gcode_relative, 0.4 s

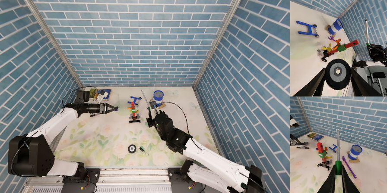R 292 -99 261, 90 32 -31, 36 -93 10, 15. L 340 141 204, 26 -87 -42, -47 -49 73, 55. Camera -53 -58 801, 64 -1 -77, -1 -100 1

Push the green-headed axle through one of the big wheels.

T1 G91 G1 X-25.4 Y47.8 Z-13.0 A0.0 B-2.9 C6.0 S0.0
T2 G91 G1 X7.5 Y-4.2 Z30.8 A-2.8 B7.3 C1.9 S14.6
